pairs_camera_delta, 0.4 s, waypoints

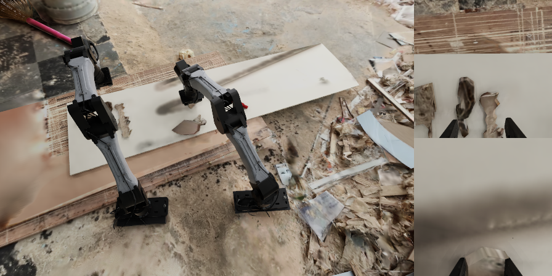R -76 -172 1085, -7 29 95, 95 -29 16, 39. L -448 -228 975, -12 16 98, 95 -27 16, 48. Camera 891, -1 -47 -88

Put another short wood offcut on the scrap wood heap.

R: position x=+2 y=+0 z=+0 rotation rx=+0.4 ry=+1.2 rz=-0.2 grip=-15 | L: position x=+0 y=+0 z=+0 rotation rx=-0.1 ry=+0.3 rz=+0.1
